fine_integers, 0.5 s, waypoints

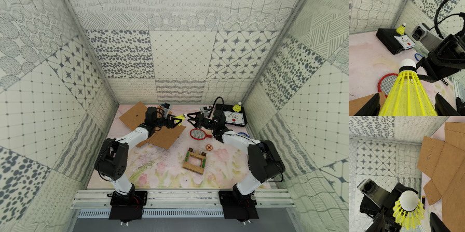R 405 -44 233, 44 89 -11, 6 -15 -99, 54. L 400 26 226, 34 -92 -19, -77 -39 51, 64. Camera -94 53 859, 63 0 -77, 0 -100 0
40549,-4363,23331,-16777,2886,-4390,5351,40018,2600,22602,17701,-6201,9822,6363

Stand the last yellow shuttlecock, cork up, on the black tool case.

42353,-2166,23131,-16774,2748,-4588,5378,40065,2588,22712,17705,-6189,9743,5826
